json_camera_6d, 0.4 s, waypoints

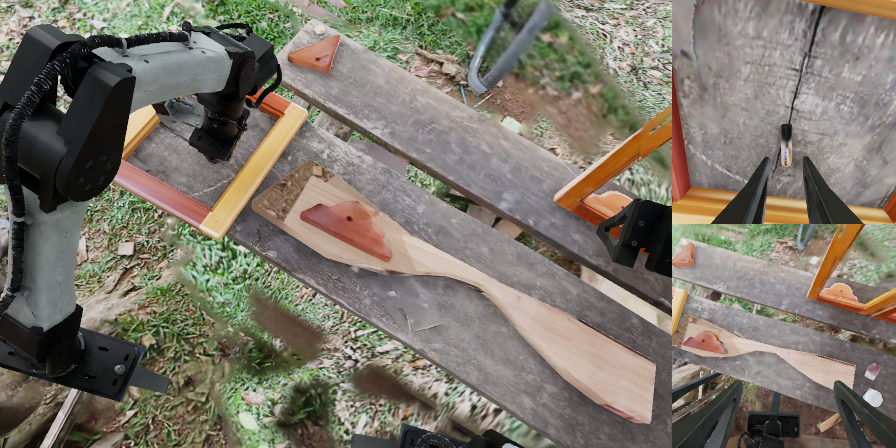R 355 20 497, -3 -10 99, 96 28 6, 94. L -217 -133 786, -32 32 89, 31 -85 42, 33. Camera 712, 17 -39 -90
{"right": {"position": [0.355, 0.020, 0.497], "rotation": [0.286, -0.954, -0.090, 0.958, 0.281, 0.061], "gripper": 0.094}, "left": {"position": [-0.217, -0.133, 0.786], "rotation": [-0.896, -0.409, -0.174, 0.309, -0.854, 0.419], "gripper": 0.033}}

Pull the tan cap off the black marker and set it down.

{"right": {"position": [0.355, 0.020, 0.497], "rotation": [0.286, -0.954, -0.090, 0.958, 0.281, 0.061], "gripper": 0.094}, "left": {"position": [-0.217, -0.132, 0.788], "rotation": [-0.895, -0.410, -0.175, 0.308, -0.852, 0.423], "gripper": 0.028}}
